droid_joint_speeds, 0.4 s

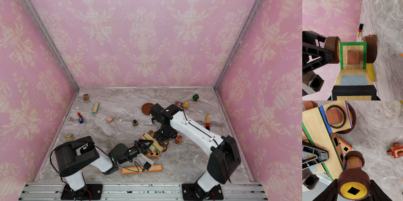R joints 40 92 81 -79 -4 6, 208 -118 148, -6 5 -100, 54 -84 -7, 51. L joints -57 104 21 78 4 89, 213 -49 110, 47 -88 -9, -7 7 -100, 31. Camera -114 -57 872, 64 1 -77, 0 -100 -1

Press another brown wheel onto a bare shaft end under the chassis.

[0.00, 0.00, -0.01, 0.00, 0.00, 0.00, 0.56, 0.00, 0.00, 0.00, 0.00, 0.00, 0.00, 0.78]
